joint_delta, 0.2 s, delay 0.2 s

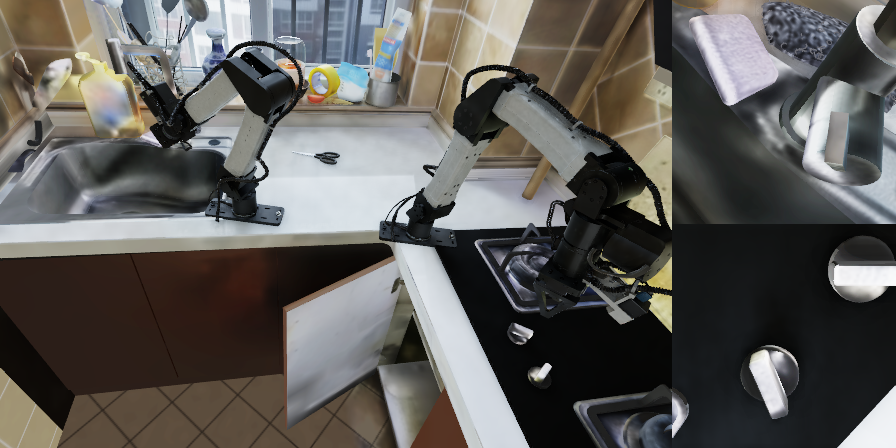R joints -147 102 90 -71 -1 -17, -295 -428 142, -9 -9 -99, -77 63 2, 49. L joints 70 65 25 4 31 0, 187 490 111, 72 47 -51, 66 -68 31, 41. Camera -760 -41 663, 76 3 -65, 11 -99 8

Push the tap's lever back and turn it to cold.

R517551487482513337501 L509649524677640472497
